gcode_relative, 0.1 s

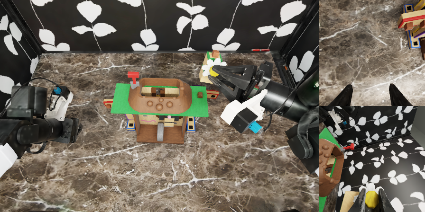R 285 -111 381, 46 89 5, 23 -17 96, 20. L 280 282 145, 49 -8 -87, -17 -98 -1, 56. Camera 1 5 712, 53 1 -85, 0 -100 -1

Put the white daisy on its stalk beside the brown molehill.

T1 G91 G1 X-0.7 Y0.7 Z-8.8 A0.0 B-0.1 C0.1 S0.0
T2 G91 G1 X0.0 Y0.0 Z0.0 A0.0 B0.0 C0.0 S57.2
